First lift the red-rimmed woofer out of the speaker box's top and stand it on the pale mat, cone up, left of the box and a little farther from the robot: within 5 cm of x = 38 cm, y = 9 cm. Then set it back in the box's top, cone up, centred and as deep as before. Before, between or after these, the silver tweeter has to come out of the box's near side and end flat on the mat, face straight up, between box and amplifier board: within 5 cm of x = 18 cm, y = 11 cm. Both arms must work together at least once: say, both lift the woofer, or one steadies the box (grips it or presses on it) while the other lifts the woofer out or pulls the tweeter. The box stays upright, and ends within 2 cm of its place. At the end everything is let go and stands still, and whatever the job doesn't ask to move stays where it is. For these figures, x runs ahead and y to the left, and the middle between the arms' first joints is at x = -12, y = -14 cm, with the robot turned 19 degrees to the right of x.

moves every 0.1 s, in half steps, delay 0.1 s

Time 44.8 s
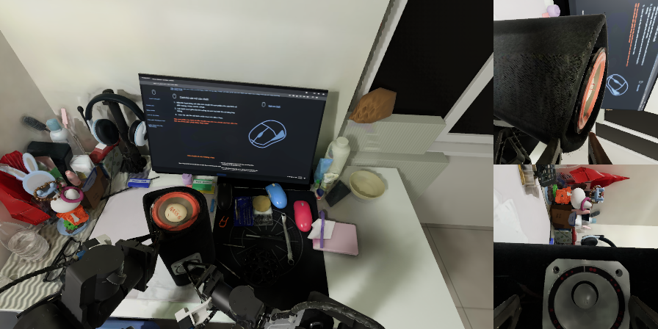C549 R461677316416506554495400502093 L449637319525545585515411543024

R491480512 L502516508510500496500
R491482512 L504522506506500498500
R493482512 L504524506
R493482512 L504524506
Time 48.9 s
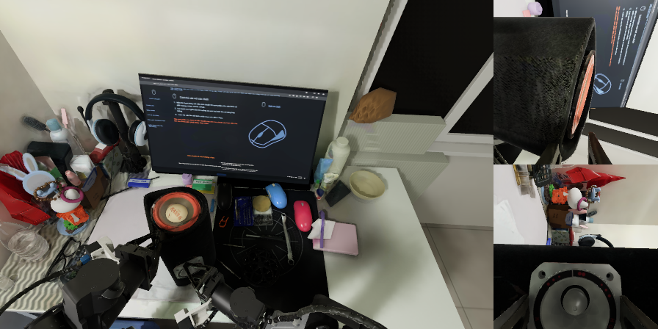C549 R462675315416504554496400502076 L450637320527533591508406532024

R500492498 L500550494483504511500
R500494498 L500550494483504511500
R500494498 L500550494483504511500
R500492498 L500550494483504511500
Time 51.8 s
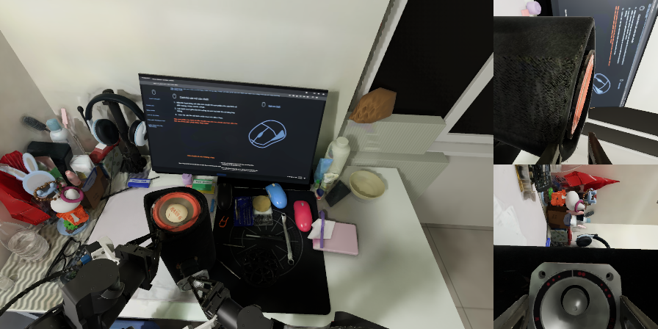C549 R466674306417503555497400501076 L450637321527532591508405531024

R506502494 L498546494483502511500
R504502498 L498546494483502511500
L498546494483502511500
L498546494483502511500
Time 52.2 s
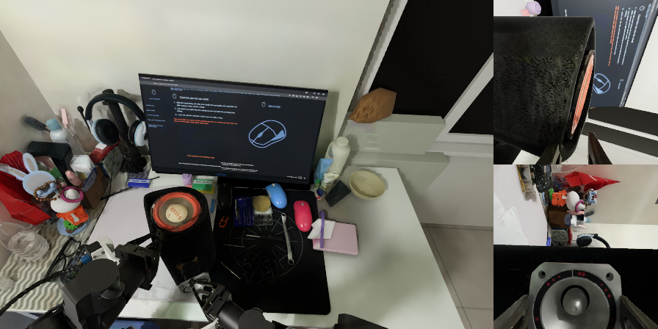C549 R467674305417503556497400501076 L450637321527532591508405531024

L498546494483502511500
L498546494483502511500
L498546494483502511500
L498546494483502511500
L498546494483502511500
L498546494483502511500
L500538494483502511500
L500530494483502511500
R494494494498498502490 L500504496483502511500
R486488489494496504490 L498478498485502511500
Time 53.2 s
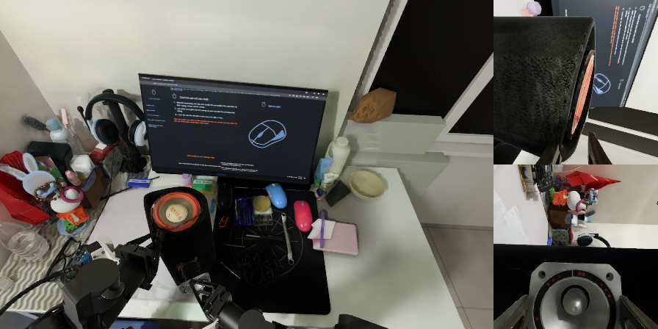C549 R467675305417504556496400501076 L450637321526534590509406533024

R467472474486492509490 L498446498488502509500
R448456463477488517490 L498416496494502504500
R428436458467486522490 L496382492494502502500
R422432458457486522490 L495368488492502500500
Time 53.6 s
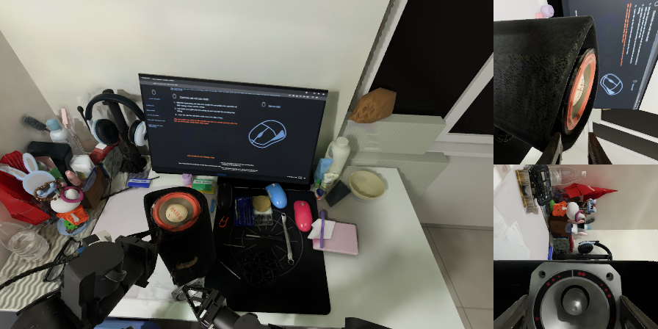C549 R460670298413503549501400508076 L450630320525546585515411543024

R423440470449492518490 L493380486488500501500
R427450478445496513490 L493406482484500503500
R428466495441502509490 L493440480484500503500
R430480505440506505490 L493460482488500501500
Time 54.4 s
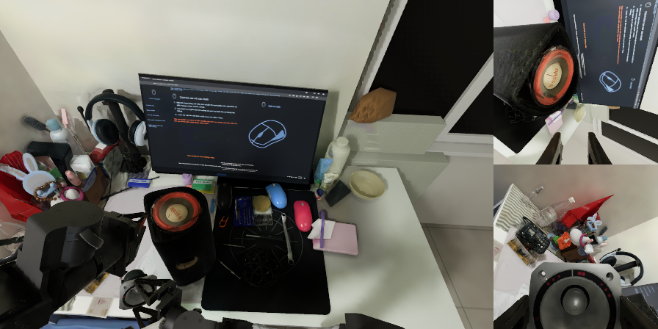C549 R436653295412514546516418555076 L448614316522559577521420556024

R422506534442522505490 L504468506510498490500
R422514540442524503490 L504466506512498491500
R424526548444526501490 L504466508512498491500
R427536551444528501490 L504466508512498491500
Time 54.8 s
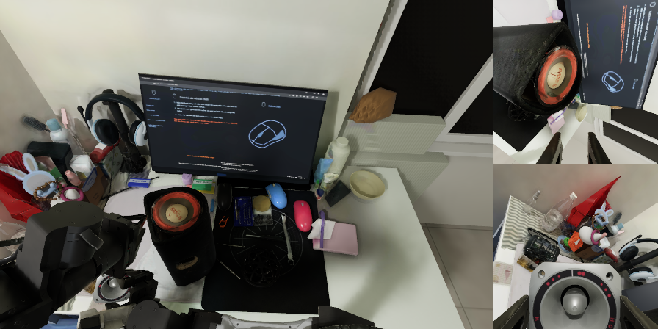C549 R423652299416524549523435572076 L448614316522560577521420556024

R437552559444530499490 L504466508512498491500
R445564561446532497490 L504466508512498491500
R466554546460526496490 L504466508512498491500
R472562545460526494490 L504466510512498491500
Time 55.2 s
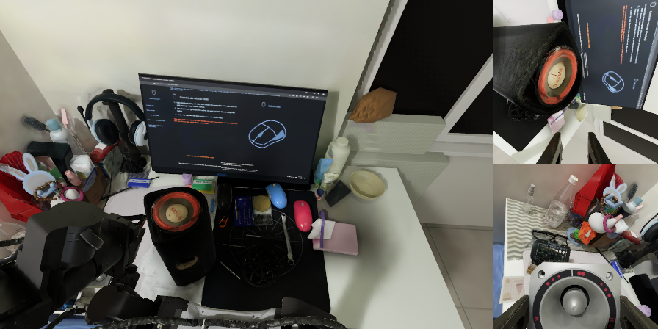C549 R413659306423537552533453582076 L448614316522560577521420556024

R474568545460526494490 L504468510512498491500
R476554543468524496490 L506476508510498492500
R482568545464526494490 L506480508508500494500
R486580543460528490490 L504482508508498494500
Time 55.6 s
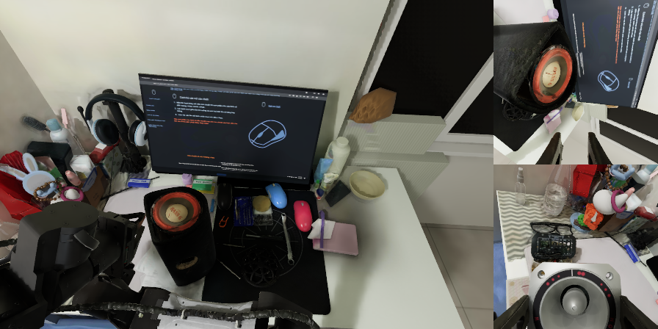C549 R409667310430547553540465584076 L448612316523558578519419555024

R486560537468522494490 L504482508508498494500
R492570536464524492490 L504482508508500494500
R498580532461526488490 L502482508508498496500
R494582532455530488490 L504482508508500496500
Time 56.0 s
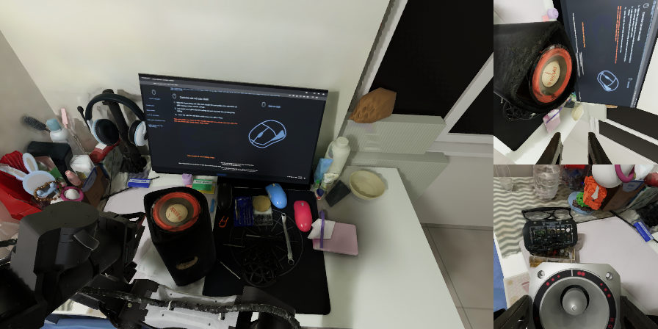C549 R407675315438557553549476584076 L448612316523558578519418555024

R503590528453534486490 L504482508508500496500
R517594521451534482490 L502482508508498496500
R525592513449536480490 L504482508508500496500
R530588507449534478490 L504482508508500496500
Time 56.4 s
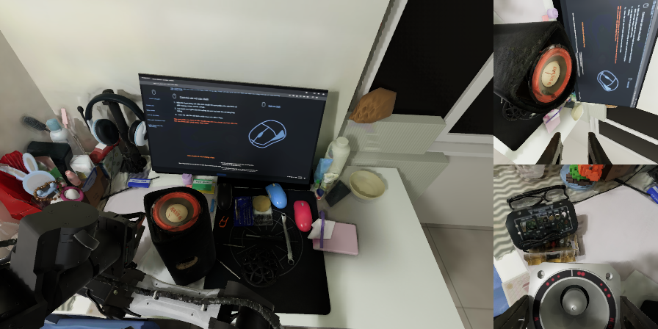C549 R406685318449571549561489578076 L448612316523558578519418555024

R532588504451534478490 L502482508508498496500
R532572500463526480490 L504482508508500496500
R530574497469520480490 L504482508508500496500
R526568497475514481490 L502484508508498496500
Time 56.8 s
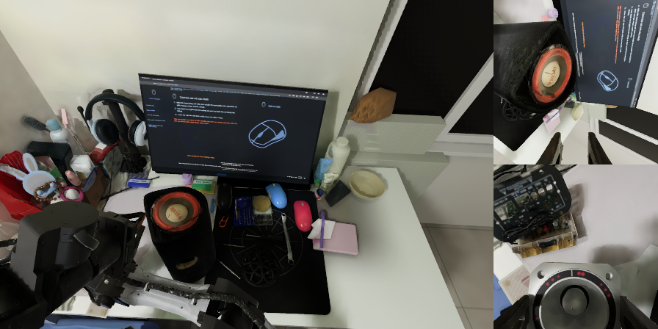C549 R408693318460582542570498571076 L448612316523558578519418555024

R518564501477512485490 L504482508508500496500
R516554505483510487490 L504482508508500496500
R516550507486508489490 L502484508508498496500
R514544507488506491490 L504484508508500496500
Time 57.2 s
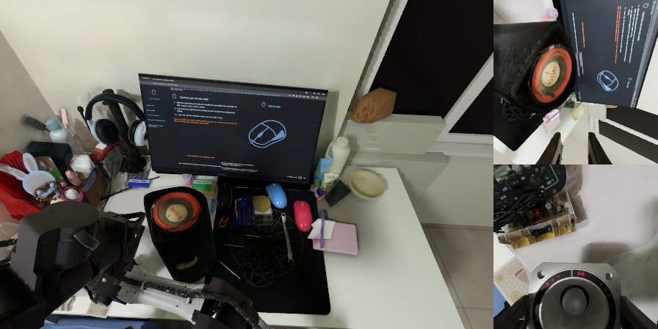C549 R409697317465586538572499569076 L448612316523558578519418555024

R510542508490506492490 L502482508508498496500
R510540508492506492490 L502484508508498496500
R510544508492504492490 L504484506508500496500
R512544509492504494490 L502484508508498496500
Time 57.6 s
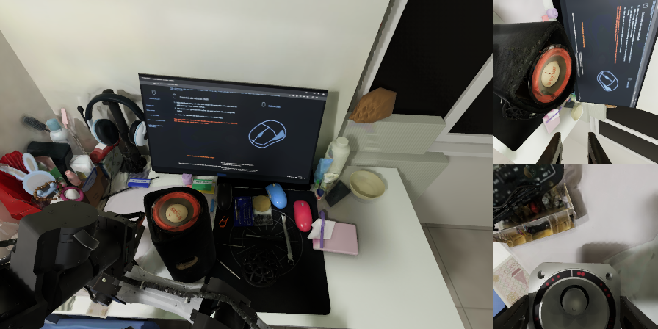C549 R409700317466587537573500568076 L448612316523558578519418554024

R512542509494504494490 L502484508506498496500
R512542509494504494490 L502484508508498496500
R510534510494504494490 L502484508508498496500
R508528510494504496490 L502484508506498496500
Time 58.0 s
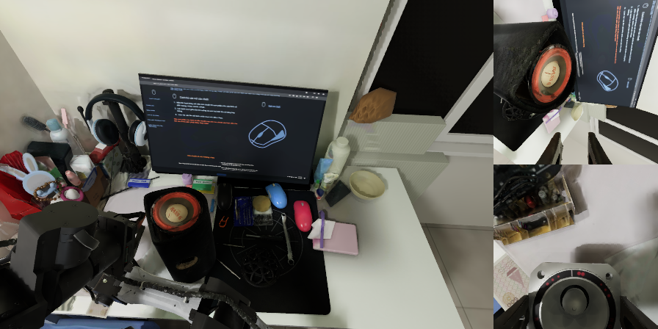C549 R410702317467587536573499568076 L448612316523558578519418554024

R508528510494504496490 L502484508508498496500
R508528510494504496490 L502484508508498496500
R508528510494504496490 L502484508506498496500
R508528510494504496490 L502484508506498496500
R508526508496504496490 L502484508508498496500
R508522504496502496490 L502484506506500496500
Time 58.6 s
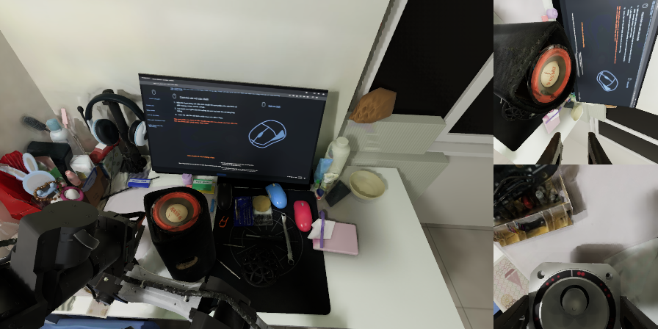C549 R410702318467587535574501567076 L448612316523558578519418554024

R506522502498502494490 L502484506506500496500
R508522500498500494490 L502484506506500496500
R508522500498500494490 L504486506506500496500
R508522500498500494490 L504486506506500496500
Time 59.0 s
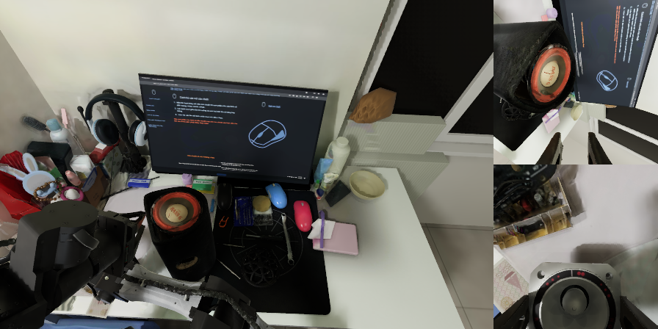C549 R410702318466587536574501567076 L448612316523557579519418554024

R508522500498500494490 L504486506506500496500
R508522500498500494490 L504486506506500496500
R508522498498500494490 L504486506506500496500
R508522498498500494490 L504486506506500496500
R508522498498500494490 L504486506506500496500
R508522500498500494490 L502488504506500498500
R508522498498500494490 L502492502
R508522498498500494490 L500494502
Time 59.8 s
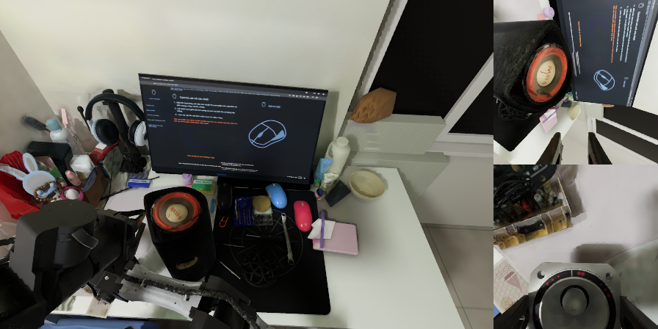C549 R410702318466587536574501567076 L449611317524556579518417553024

R508522498498500494490 L498494502
R508522498498500494490 L498496502
R508522498498500494490 L498496502
R508522498498500494490 L496496502
R508520498498500494490 L496496502
R508520498498500494490 L498496502
R506514498498500494490
R504506500498500494490 L498496500
R504506500498500494518 L496496502
R506506498498500492518 L496496502
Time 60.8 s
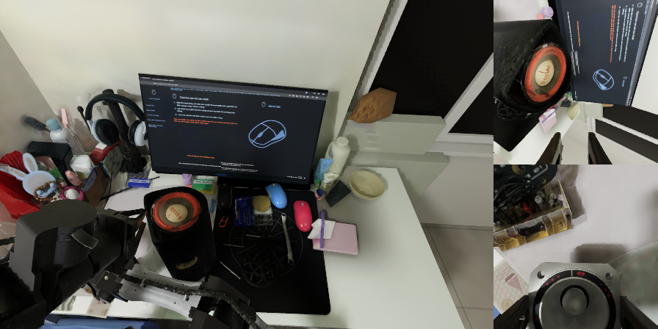C549 R409702319466587536574501567077 L449610317524555580518417553024

R508506496498500492516 L498496500
R504488498
R496462500 L498496500
R490450502504500510500 L496496502
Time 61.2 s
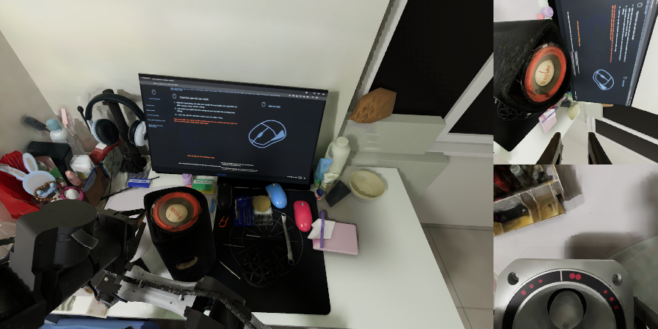C549 R412710318473590534574497567093 L449610317524555580518417553024

R490440500504500510500 L496496502
R492430498504500510500 L498496500
R496408494505498512500
R500390492505498512500 L498496500
R509366486511492519500 L496496502
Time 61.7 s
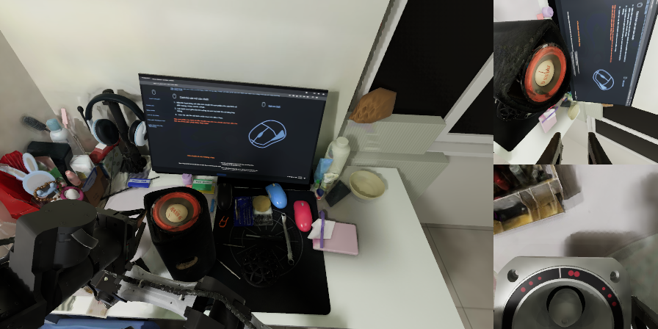C549 R412709318474591533574497567093 L449610317524555580518417553024

R515342481517488525500 L496496502
R509348484517488527500 L498496500
R492358492519488529500
R486384497519490527500 L498496500
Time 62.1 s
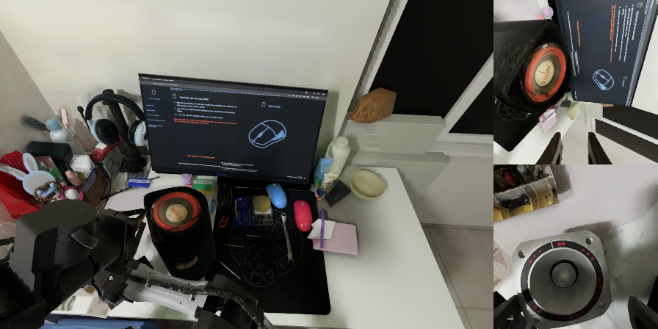C549 R416697316468588535573499569093 L449610317524555580518417552024

R494418494513492517500 L496496502
R494426494511494515500 L496496502
R488420495511494517500 L498496502
R488420495511496517500
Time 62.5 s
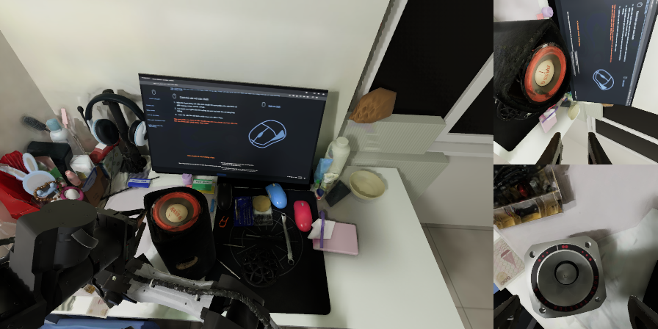C549 R417697316467587536571498570093 L449610317524555580518417552024

R490420496511496515500
R490418496511496515500 L498496500
R490418496511496515500 L498496500
R490418496511496517500 L496496502
R490416496511496517500 L496496502
R490418496509496514500 L498496500
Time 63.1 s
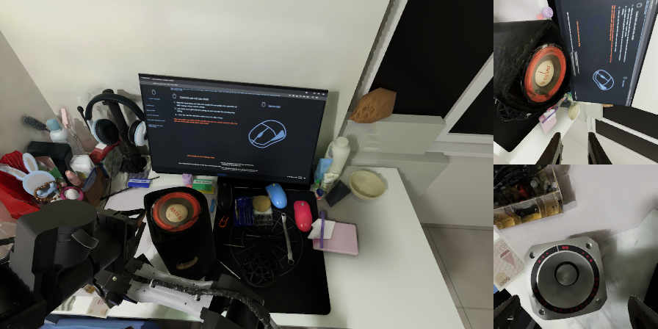C549 R417698316467587536571498570093 L449610317524555580518417552024

R490416496509496514500
R488416495509496516500
R488416495509496516500 L496496500
R490416496509496516500 L498496500
R490416496509496514500 L498498500
R490416496509496514500
R490416496509498516500
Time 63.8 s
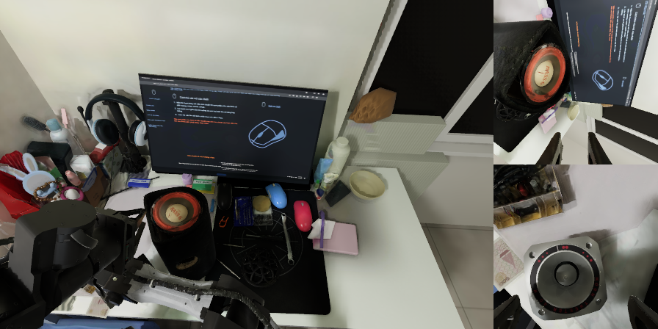C549 R417698316467587536571498571093 L449610317524555580518417552024

R488416495509498516500
R488416495509498516500
R490416496509496514500
R488416495509496516500
R490416496509496516500
R490416496509498514500
R488416495509498516500
R490416496509498516500
R490416496509496514500
R490416496509496514500
R490416496509496516500
R488416495509498516500
R488416495509498516500
R490416496509498514500
R490416496509496514500
R490416496509496514500
R490416496509496516500
R488416495509498516500
R490416496509498514500
R490416496509498516500
R488416495509496516500
R490416496509496514500
R490416496509496516500
R490416496509498516500
R488416495509498516500
R488412495513498519500
R488408495515500521500
R490396496523502527500
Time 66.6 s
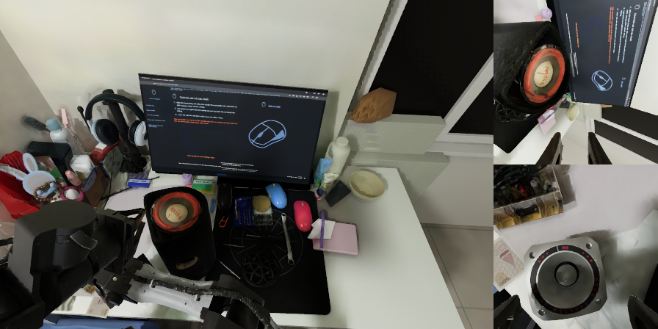C549 R417698316467587536571498570093 L449610317524555580517416552024

R488384495530506534500
R484376495534508538500
R478368501538512544500
R478376505532510542500
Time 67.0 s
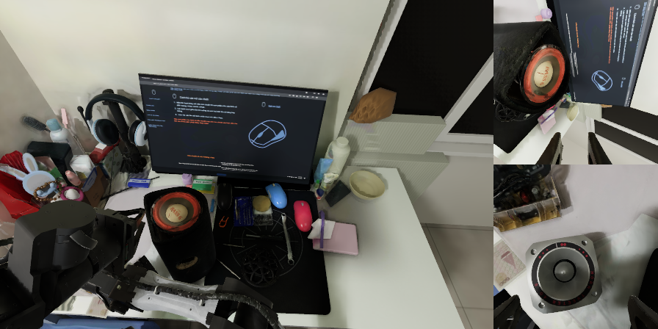C549 R418694316463582544572495569093 L449610317524555580517416552024

R482386507528510537500
R484396507521508531500
R486402503515506527500
R488408497513504523500
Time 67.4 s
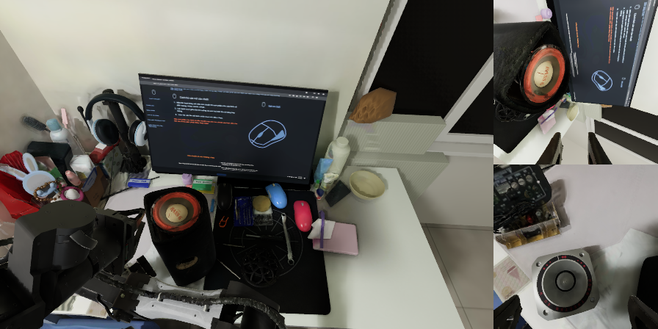C549 R416690317458574553575495566093 L449610317524555580517416552024

R490412496511502521500
R492412494509500518500
R492414492509500518500
R492414492509500518500
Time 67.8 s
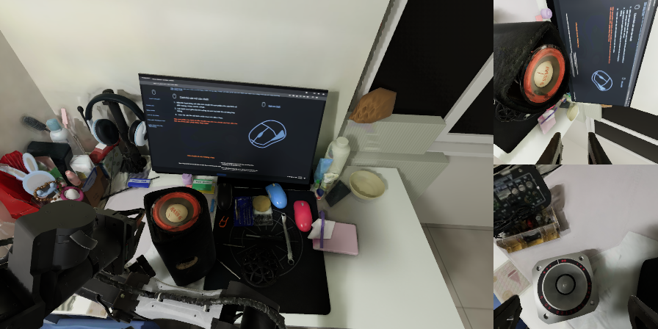C549 R416690317458573554575495566093 L449610317524555580517416552024

R492414492509500518500
R492414492509500518500
R492414492509500518500
R492420494507500518500
R494438498505500514500
R496466502504502508500
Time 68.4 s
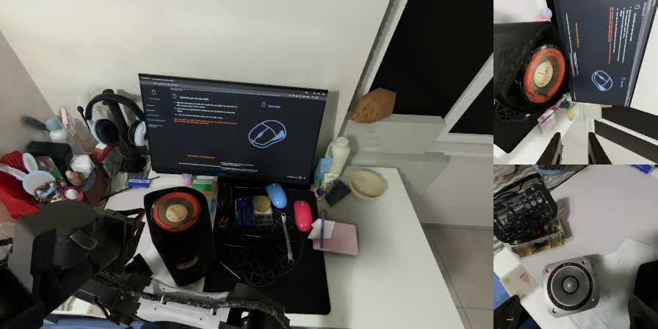C549 R415681316453568556575499566093 L449610317524555580517416552024

R498490504
R498494504
R498496502
R498496502
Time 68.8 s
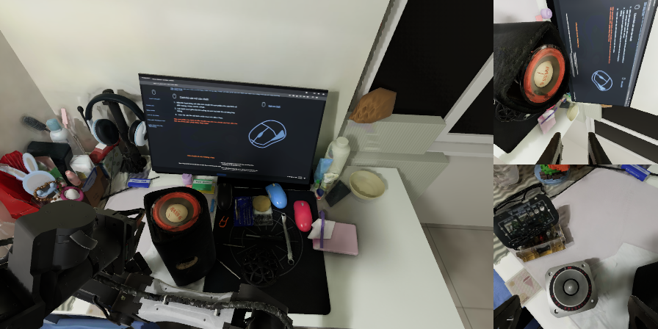C549 R415680316453568556576499566093 L449610317524555580517416552024

R498496502
R498496502
R498496502
R498496502
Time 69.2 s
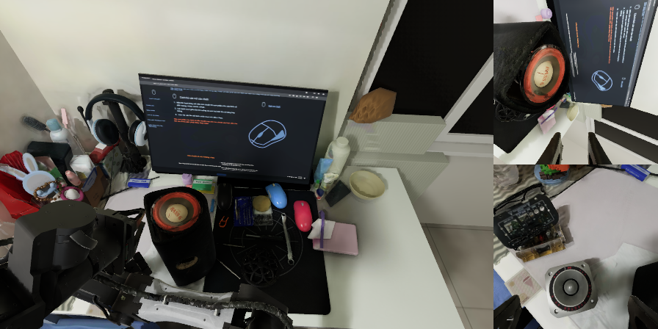C549 R415680316453568556576499565093 L449610317524555580517416552024

R498496502
R498496502
R498496502
R498496502
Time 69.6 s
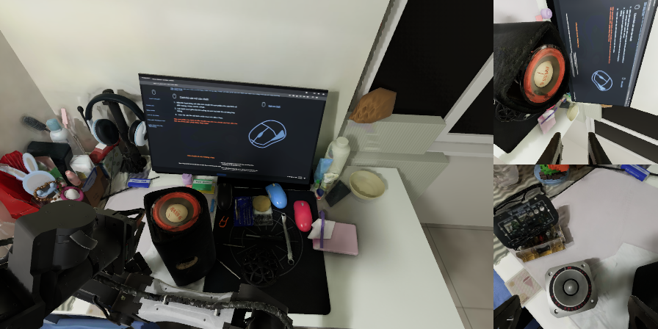C549 R415680316453568556576499565093 L449610317524555580517416552024

R498496502
R498496500
R498496500
R498496502
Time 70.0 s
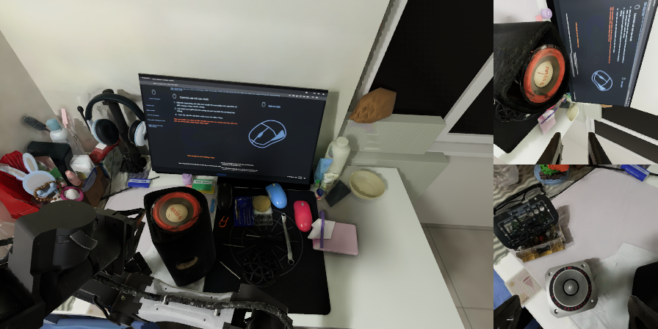C549 R415680316453568556576499565093 L449610317524555580517416552024

R498496502
R498496500
R498496500
R498496500
R498496500
R496496500
done
